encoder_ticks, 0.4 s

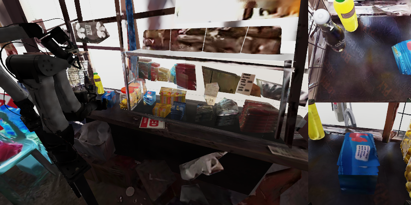R joints 34 96 10 72 4 0, 304 -35 88, 84 49 -24, 51 -86 1, 90. L joints -22 77 88 -72 -19 -32, 299 169 279, 54 14 -83, 25 -97 0, 91. Camera -56 -716 469, 71 50 -50, 58 -82 -1
2440,3135,2167,2862,2092,2053,90,1799,2923,3044,1226,1827,1689,91

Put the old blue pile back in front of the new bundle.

2454,3283,2208,2956,2120,2069,91,1799,2923,3044,1226,1827,1689,91
